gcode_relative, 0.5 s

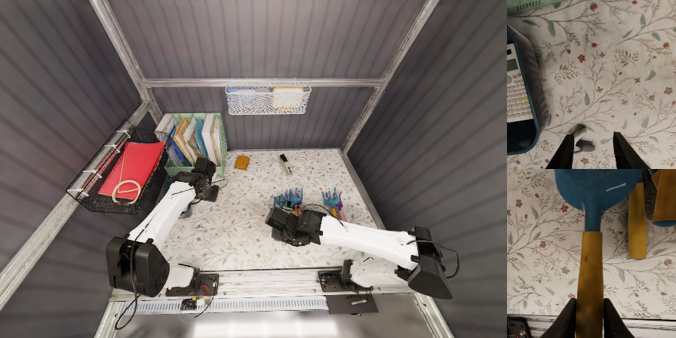R 160 -48 112, 26 17 -95, -22 -95 -23, 24. L 325 258 152, 34 6 -94, -17 -98 -12, 39. Camera -50 59 796, 63 -1 -78, -2 -100 -1

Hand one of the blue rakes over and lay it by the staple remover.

T1 G91 G1 X5.9 Y18.0 Z67.7 A38.6 B3.4 C2.6 S3.4
T2 G91 G1 X-21.5 Y-70.0 Z28.9 A1.5 B-21.0 C-35.7 S52.4
